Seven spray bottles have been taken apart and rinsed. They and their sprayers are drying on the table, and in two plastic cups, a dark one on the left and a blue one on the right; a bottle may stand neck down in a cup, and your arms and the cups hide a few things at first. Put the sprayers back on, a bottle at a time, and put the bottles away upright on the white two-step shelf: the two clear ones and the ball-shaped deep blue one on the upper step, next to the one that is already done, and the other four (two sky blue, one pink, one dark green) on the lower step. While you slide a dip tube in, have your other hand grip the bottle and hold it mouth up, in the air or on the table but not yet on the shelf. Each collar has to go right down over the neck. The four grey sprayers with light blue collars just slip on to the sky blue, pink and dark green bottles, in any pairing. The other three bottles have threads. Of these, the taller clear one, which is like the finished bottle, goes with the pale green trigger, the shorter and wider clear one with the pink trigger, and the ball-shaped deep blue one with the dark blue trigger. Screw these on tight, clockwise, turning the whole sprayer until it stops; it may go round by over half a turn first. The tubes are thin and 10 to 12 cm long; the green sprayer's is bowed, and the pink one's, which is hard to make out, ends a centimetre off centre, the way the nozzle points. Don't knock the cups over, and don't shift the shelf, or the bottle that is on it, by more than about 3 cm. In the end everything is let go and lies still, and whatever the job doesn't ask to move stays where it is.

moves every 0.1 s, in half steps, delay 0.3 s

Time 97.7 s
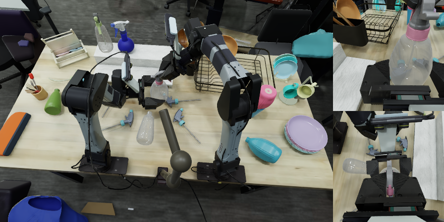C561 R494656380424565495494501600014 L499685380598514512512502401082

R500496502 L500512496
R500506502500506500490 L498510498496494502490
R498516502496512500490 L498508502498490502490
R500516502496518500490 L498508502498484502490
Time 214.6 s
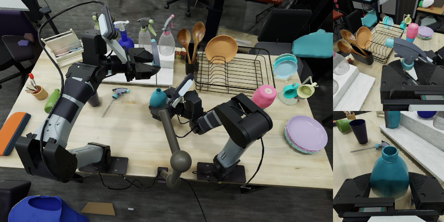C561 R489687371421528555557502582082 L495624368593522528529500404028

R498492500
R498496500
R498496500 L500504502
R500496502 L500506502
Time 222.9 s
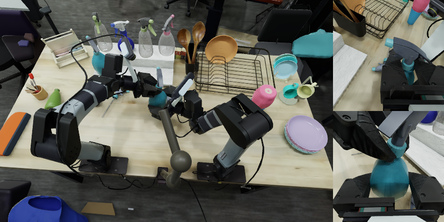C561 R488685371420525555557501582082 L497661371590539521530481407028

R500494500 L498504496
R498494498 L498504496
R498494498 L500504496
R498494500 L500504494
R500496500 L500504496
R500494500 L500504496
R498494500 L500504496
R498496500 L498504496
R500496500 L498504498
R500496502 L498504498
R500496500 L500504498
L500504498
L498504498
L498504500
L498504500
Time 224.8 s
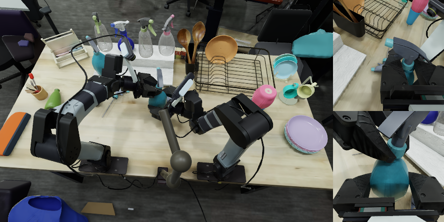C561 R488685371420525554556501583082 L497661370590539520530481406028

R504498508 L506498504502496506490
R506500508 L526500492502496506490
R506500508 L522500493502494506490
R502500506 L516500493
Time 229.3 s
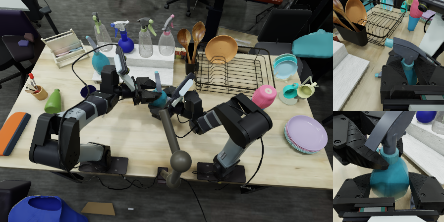C561 R489686371421525555558501582082 L496664368593524526528494404028

R498492498 L500504502
R498492498
R498492498 L500502502
R498492498 L500502500500502500490
R498492498 L500502496
R498492500 L497502486500506500514
R498492500 L495504478498508502506
R498492502 L476506471496510504511
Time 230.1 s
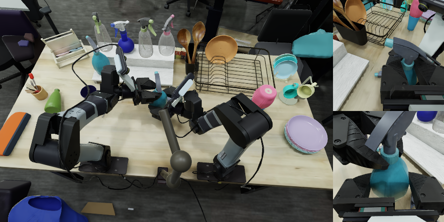C561 R489686371421526555557501582082 L496665368594525525528493404028

R502500504 L462500462498510504500
R511514513492512498490 L429502480495496512510
R520528527486522495490 L404506504493480522507
R515536551475534491490 L376504529490464537517
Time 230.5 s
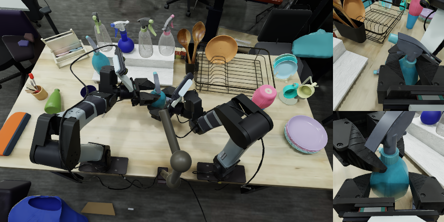C561 R487685369418525552553500585082 L494666367594526523526491404037

R505564556463540484490 L364486542495458546514
R482594567446550475490 L352464543497460552523
R465610578440558467490 L345468529489460555516
R447620587440564465490 L338474512477460555521
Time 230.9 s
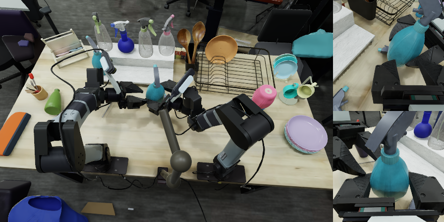C561 R485675376421516559559498581082 L476671368585541533544480412055

R447630593442570463490 L335480496469460556513
R451638593450572463490 L331484484459456553512
R455638593460572462490 L326486476453452549506
R461650590470566460490 L324490472449450547500
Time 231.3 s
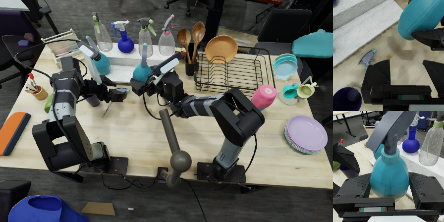C561 R470662392433514573574505567082 L451669373561566544570482431083

R465658592477562457490 L322490472447450547500
R475676586479550457490 L320496479445452549500
R479686579481540457490 L317500485445452551500
R483694559478524461490 L315510495445454553500
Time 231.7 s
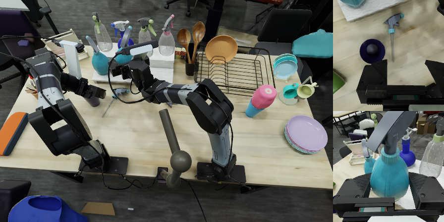C561 R453656409455514588589510544082 L424670369533589532589481459092

R479696547476510465490 L314516501447456555500
R492694533472506466490 L318528513451460559500
R501692524472506466490 L323536520453464561500
R515688515470506466490 L348540531463474554500
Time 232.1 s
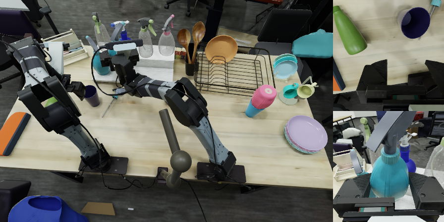C561 R445660423470510595595509530082 L398675366510600502599491486092

R521684509470506466490 L368542542471482548500
R520678501470506464490 L409530547488492535500
R518672497470506466490 L439520554501500524500
R516664493470504466490 L465498546509504516500
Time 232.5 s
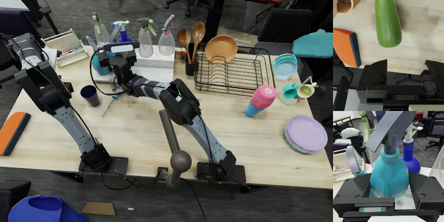C561 R442666427471509595595509529082 L375686368491596472599510502092

R518662493470504466490 L473484544515504515500
R518660493470504466490 L476478539515504513500
R518660493470504466490 L480480535515504513500
R517660491470504466490 L480480537515504513500
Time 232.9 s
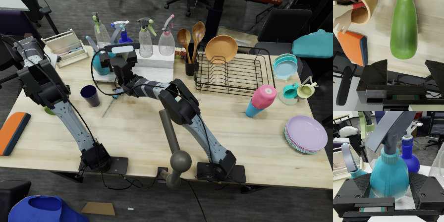C561 R442668428471510595596509528082 L368693370486592463599517503092

R518662493470504466490 L480480535515504511500
R517654491472504466490 L480482533515502511500
R517632491474504469490 L486488527511502509500
R517594489479504475490 L493494516506502506500
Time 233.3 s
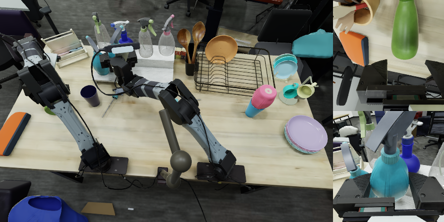C561 R442670428471511595596508528082 L367692371484592464598518504092

R514554491485502483490 L498496508
R510528493491502490490 L498496504
R506516494496500494490 L500496500
R504508496 L500494498
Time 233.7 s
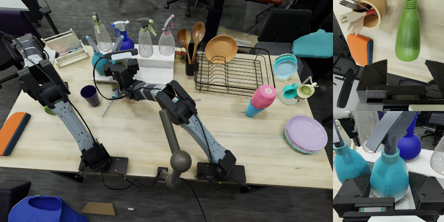C561 R443684428474521594596501526082 L365691374481593469598522504092

L500494498
L500494498
L500494498
L500494498
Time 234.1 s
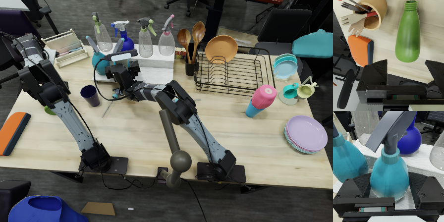C561 R445688427476526594597498526082 L365691375480593469597522504092

L500496498
L502496498
L502496500
L502496500
L502496498
L500496498
L502496498
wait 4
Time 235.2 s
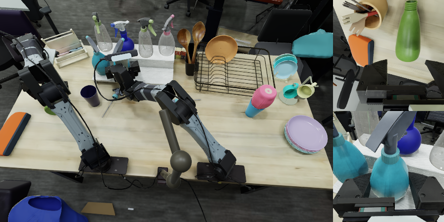C561 R445688427476526594597498526082 L365690375480593470597523504092

R500498500498500500514
R500498500498500500512
R498498500500500500511
R498490502
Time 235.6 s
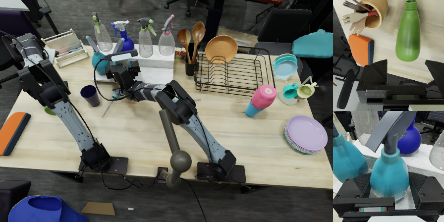C561 R445688427476526594597498526082 L365690375480593470597523504092

R496484502
R496486504
R498486502500500502500 L496494504500502504500
R500490500498500498500 L494486506502502508500
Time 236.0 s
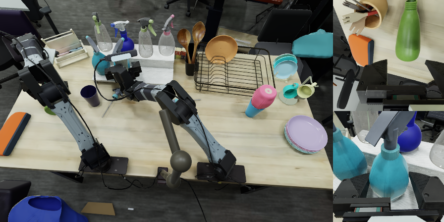C561 R445690427476528593597496526092 L365690375480593470597522504092

R502474500 L506478502504498506500
R504458498 L518472495506494504500
R506422492504504506500 L518476495506488502500
R507396486511508513500 L512486493504486498500
R516404461509508514500 L506504496502482494500
R520430435506506508500 L500516496501480490500
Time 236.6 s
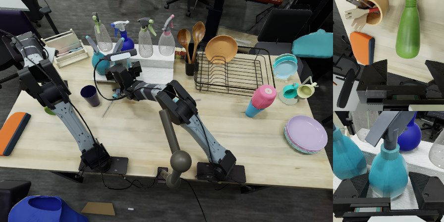C561 R446689426477530593596495526092 L366687374478593471597525505092

R520494399489488481495 L488526503500486492500
R519542377473474457495 L474540504498490494500
R543568371458462432484 L476544503496494494500
R567578374447452419487 L482542505496496494500
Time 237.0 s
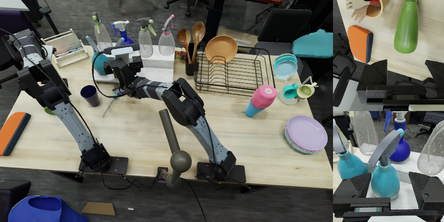C561 R449675420478526594597498524091 L367684373480594471597524510092

R595568380443448411478 L488530509
R615562383439444409485 L488524509
R636560392438444407482 L490524507
R648564393436440406490 L492526506
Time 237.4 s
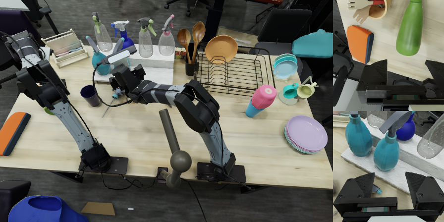C561 R456678402473548584589479541072 L365686373482594470596523513092

R648562399434436408492 L492526506
R643548405435432414500 L494524504
R633538418435430420500 L496516502
R632536428435430424500 L498506502
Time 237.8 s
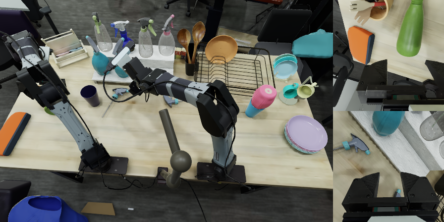C561 R475681389480576562563461568050 L364687374482594470596523513092

R627552442434430426500 L498500504
R625580451427432424500 L498498504
R612600455428442432500 L498498504
R596598458432452442500
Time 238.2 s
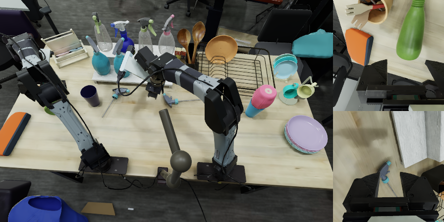C561 R494681383496592539526463589048 L364690374484593468597521513092

R562576468450470463500
R535554480465484478500
R521534483477492485500
R515524481481494489500
